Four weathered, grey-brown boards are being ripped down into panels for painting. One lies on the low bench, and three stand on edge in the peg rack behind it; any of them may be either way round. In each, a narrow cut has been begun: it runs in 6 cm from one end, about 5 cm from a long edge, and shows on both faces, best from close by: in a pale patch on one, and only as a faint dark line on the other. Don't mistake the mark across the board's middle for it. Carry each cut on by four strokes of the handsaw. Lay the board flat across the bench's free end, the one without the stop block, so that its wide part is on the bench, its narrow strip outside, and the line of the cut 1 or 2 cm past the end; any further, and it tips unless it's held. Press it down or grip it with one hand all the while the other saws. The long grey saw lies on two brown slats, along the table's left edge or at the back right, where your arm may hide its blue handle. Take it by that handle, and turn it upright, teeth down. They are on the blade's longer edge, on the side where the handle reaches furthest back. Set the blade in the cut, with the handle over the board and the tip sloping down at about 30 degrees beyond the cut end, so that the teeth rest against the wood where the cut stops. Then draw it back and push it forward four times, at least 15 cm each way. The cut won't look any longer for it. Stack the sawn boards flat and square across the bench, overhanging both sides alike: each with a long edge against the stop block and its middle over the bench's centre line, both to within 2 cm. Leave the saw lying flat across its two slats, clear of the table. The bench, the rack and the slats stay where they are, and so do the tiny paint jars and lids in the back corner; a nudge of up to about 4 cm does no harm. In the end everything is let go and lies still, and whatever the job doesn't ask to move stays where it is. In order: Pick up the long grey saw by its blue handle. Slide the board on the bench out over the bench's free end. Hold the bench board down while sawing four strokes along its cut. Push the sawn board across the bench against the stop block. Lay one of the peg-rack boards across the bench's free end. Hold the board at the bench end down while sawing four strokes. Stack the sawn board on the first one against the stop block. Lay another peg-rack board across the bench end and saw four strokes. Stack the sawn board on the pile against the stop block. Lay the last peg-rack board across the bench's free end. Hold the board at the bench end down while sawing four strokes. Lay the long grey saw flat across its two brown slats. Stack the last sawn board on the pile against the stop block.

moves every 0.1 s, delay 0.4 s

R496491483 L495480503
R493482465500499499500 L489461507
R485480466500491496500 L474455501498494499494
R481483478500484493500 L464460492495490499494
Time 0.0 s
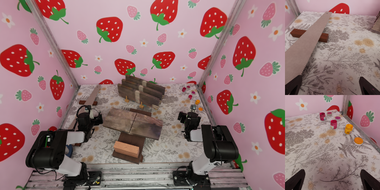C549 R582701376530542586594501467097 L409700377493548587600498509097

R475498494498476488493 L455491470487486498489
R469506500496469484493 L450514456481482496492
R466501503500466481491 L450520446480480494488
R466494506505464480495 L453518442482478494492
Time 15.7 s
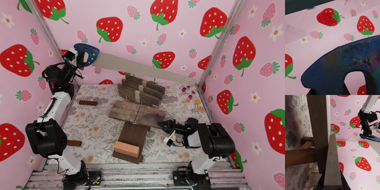C549 R522681345403501524499400501019 L418587406545455577584552481028

R508486517510498499490
R504485510513497499490
R501483504515496499490
R501483504515497499490
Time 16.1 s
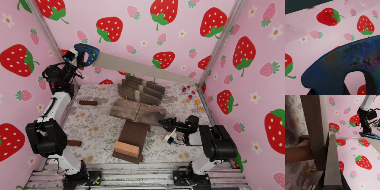C549 R523679348403502525499400505019 L418588406545455577584552481028

R501483504515497499490
R501483504515497499490
R501483503515497499490
R501485501514497499490
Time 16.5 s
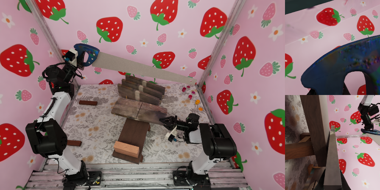C549 R525680351403502526500400508019 L418588406545455577584552481028

R501488500511498499490
R500492499507499499490
R500496500504500500490
R500497501
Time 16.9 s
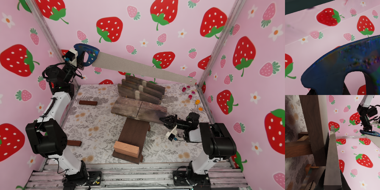C549 R525678352403501524499400503019 L418588406545455577584552481028

R500497502
R500500502
R500501502497502500490
R500502502497502500490
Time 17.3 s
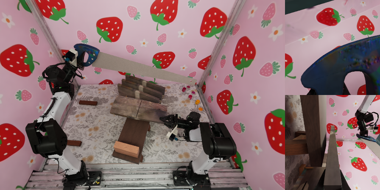C549 R525676351402500522499400494019 L418588406545455577584552481028

R500502502497502500490
hold
hold
hold
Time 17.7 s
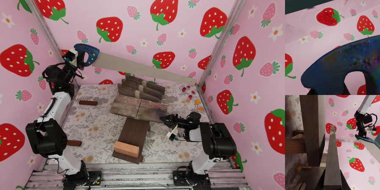C549 R525675351402500522499400493019 L418588406545455577584552481028

hold
hold
hold
hold
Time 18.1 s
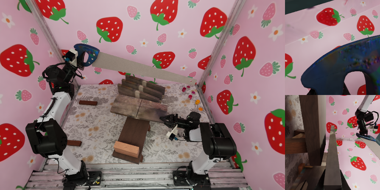C549 R525676352403500524499400495019 L418588406545455577584552481028

R500504498499499500490 L497499502500501505490
R501508498498499500490 L493498505501502511490
R501512498497498500490 L492497506501503516490
R500516497495498500490 L491494506502503519490
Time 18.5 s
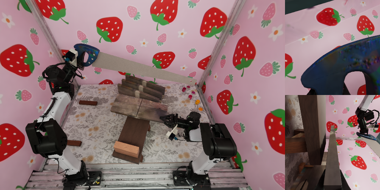C549 R525676352403500524499400496019 L418588406545455577584552481028

R501520497494498501490 L497494501501504519490
R501522497493498501490 L504494499501505519490
R501518496494498501490 L511495496501505517490
R501511495496498500490 L515495494502504516490
R501506495 L519495493502503514490
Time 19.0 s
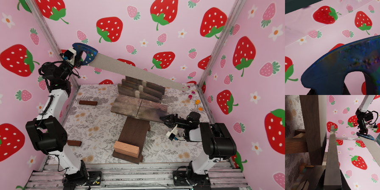C549 R525677352403500524499400497019 L414587409551460576577561481028

R501506495 L523493492503502513490
R500507495 L526490490504501513490
R500508495 L529486487504501512490
R500508495 L529481483505501512490
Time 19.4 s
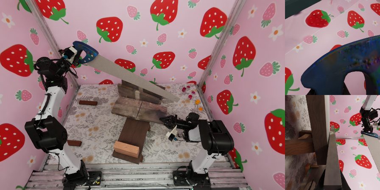C549 R525680353403501524499400501019 L416585408558466574566572480028

R500508495 L527477480507501512490
R500508495 L518475480507500510490
R500508495 L511475480507499507490
R500508495 L505475481506499505490
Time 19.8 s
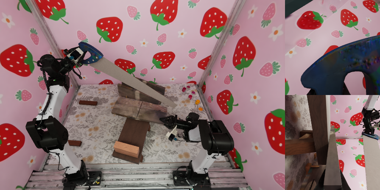C549 R525681353403502524499400501019 L423587409562472573559578480028

R500508495 L503476481506499503490
R500507495 L504475481506500503490
R500507495497498501490 L504475481506500502490
R500506495496498501490 L504476483506500502490
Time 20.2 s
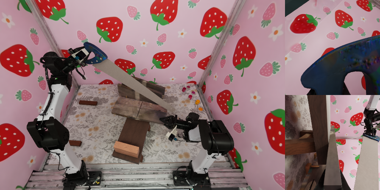C549 R525681353403502524499400501019 L428587409565476572553582480028

R499506495496498501490 L503482487505500502490
R499506495495498501490 L502493495
R499505496495498500490 L501504502
R499505496496498500490 L500510507
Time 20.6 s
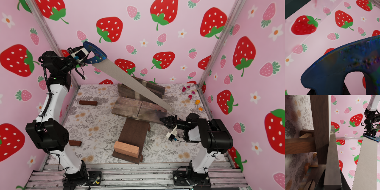C549 R525681353403501524499400498019 L428584407565475572552583482028

R499505496496498500490 L500510507497501499490
R499505496496499500490 L499509507
R499505496496499500490 L499509506
R499505496496499500490 L499509506
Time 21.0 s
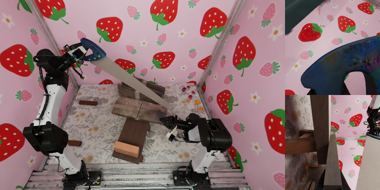C549 R526681353403500524499400498019 L429579402565472571551585487028

R499505496496498500490 L499509506
R499505496496499500490 L499508506
R499505496496499500490 L500507505
R499505496496499500490 L500504503
R499505496496499500490
R499505496496499500490 L500497498
R499505496496499500490 L500497498
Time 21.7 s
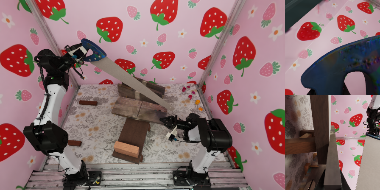C549 R526681353403501524499400499019 L429580404565473571551585485028

R499505496496499500490 L500498498
R499505496496498500490 L500498498
R499505496496499500490
R499505496496499500490
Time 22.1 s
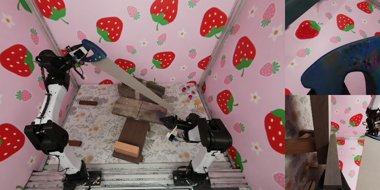C549 R526681353403501524499400499019 L429581404565474571552584484028

R499505496496499500490 L500505500
R499505496496499500490 L500512502501500500490
R499505496496498500490 L499518503
R499505496496499500490 L499517502503500500490
R499505496497499500490 L501511498505500501490
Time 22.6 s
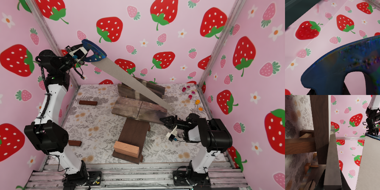C549 R526681353403501524499400499019 L429581404566473571551584484028

R499505496497499500490 L504507494506500501490
R499505496497498500490 L508503489507500503490
R499505496497498500490 L512500484507500504490
R499505496497499500490 L517495478509501505490
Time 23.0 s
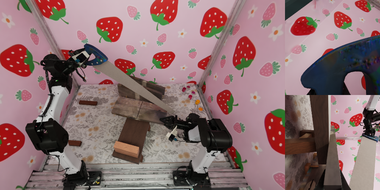C549 R526681353403501524499400499019 L429589407565475571553583481028

R499505496497499500490 L520490473510501506490
R499505496 L520489472511501506490
R499505496 L518491474509501505490
R499505496 L516493476508501503490
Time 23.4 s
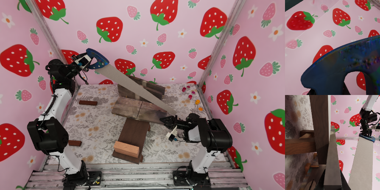C549 R526681353403501524499400500019 L429596408564475572555581479028

R499505496 L517494477506501503490
R499505496 L518495477505501502490
R499505496 L518495476505501502490
R499505496 L518496476505501502490
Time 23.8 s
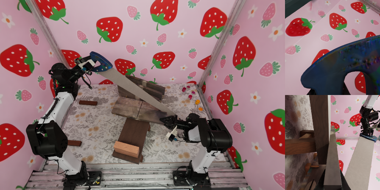C549 R526681353403501524499400500019 L434597403566473570552583482028

R499505496 L518496476504502502490
R499505496 L519497476504502502490
R499505496 L520498476503503501490
R499505496 L521500478503503501490
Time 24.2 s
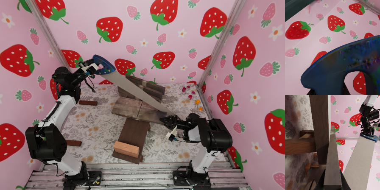C549 R526681353403501524499400500019 L438599399566473570552584484028

R499505496 L521501481503504501490
R499505496 L522504487503504501490
R499505496 L523507492503504502490
R499505496 L523509497505502503490
